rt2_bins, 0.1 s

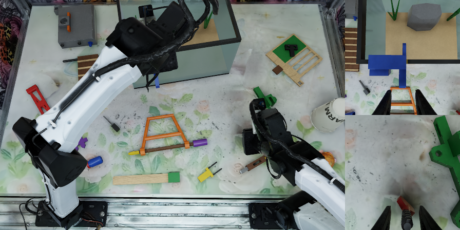R 232 -220 48, 50 9 -86, 16 -99 -1, 40. L 371 63 236, 48 8 -87, 18 -98 1, 35. Camera -1 3 844, 34 2 -94, 1 -100 -2

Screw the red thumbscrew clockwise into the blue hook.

0 128 128 128 128 128 128 148 128 128 128 128 128 128 159
